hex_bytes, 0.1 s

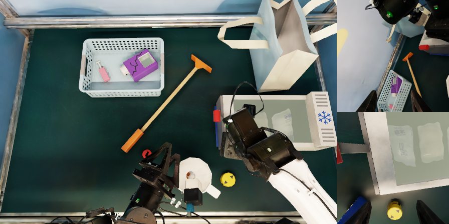R 200 723 116, 6 97 25, 99 -2 -15, 64. L 0 582 72, 46 18 87, 39 84 -38, 48. Camera 853, -1 96 29, 100 1 0

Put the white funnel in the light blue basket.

8008008008008008004DD80285177F80E82782B7A9
